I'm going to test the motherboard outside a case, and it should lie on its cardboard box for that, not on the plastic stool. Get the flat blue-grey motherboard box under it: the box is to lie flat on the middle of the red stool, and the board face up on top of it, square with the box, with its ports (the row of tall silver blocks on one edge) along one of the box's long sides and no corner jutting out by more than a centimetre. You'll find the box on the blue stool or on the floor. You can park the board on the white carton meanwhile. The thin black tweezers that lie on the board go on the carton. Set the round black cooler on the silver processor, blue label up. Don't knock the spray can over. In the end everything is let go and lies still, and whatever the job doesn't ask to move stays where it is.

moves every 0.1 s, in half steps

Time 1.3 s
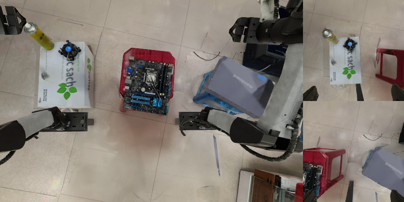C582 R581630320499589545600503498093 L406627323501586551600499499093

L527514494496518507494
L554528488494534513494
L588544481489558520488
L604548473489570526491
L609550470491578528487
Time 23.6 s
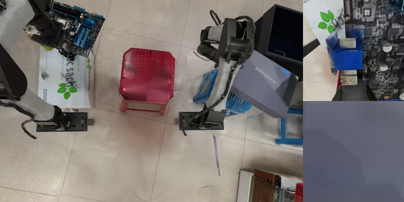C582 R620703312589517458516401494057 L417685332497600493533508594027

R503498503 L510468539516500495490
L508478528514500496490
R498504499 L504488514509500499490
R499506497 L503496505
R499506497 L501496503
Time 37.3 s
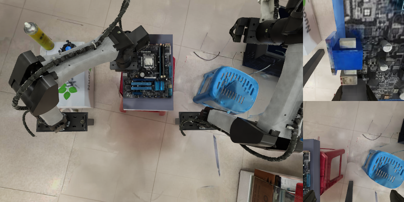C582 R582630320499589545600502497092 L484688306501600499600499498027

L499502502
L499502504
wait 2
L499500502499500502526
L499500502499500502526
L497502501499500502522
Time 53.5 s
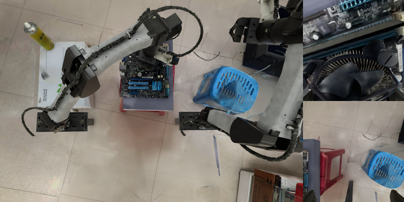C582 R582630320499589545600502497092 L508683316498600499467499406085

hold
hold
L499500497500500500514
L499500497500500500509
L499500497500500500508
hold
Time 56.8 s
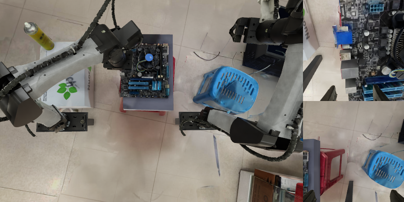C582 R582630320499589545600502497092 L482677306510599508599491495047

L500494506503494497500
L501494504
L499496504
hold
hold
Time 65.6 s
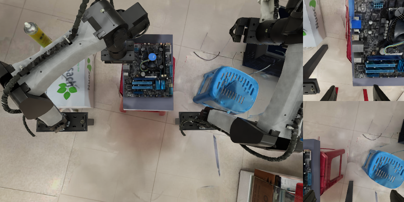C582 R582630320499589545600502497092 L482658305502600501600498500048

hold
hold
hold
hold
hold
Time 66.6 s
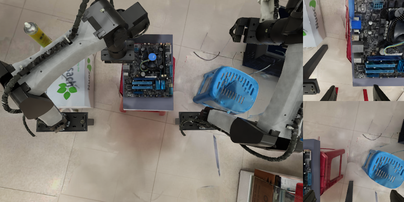C582 R582630320499589545600502497092 L482658305502600501600498500048

done
